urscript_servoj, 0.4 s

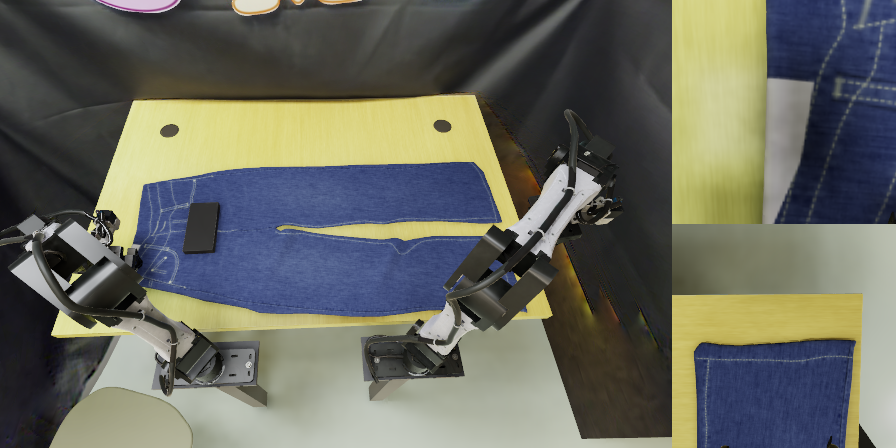R joints -47 92 90 -74 14 42, 201 -498 212, -1 -33 -94, -100 -1 1, 39. L joints 53 100 61 -39 18 54, 246 472 49, 36 -3 -93, -5 -100 1, 91. Camera -156 -31 877, 51 -3 -86, -4 -100 2
servoj([-0.8174, 1.6101, 1.5723, -1.2979, 0.2434, 0.7261]) # right
rq_move(146) # right
servoj([0.9242, 1.7472, 1.0565, -0.6815, 0.3209, 0.9472]) # left
rq_move(1) # left

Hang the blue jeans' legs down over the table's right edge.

rq_move(144) # right
servoj([0.9282, 1.7670, 1.0488, -0.6628, 0.3218, 0.9514]) # left
rq_move(128) # left
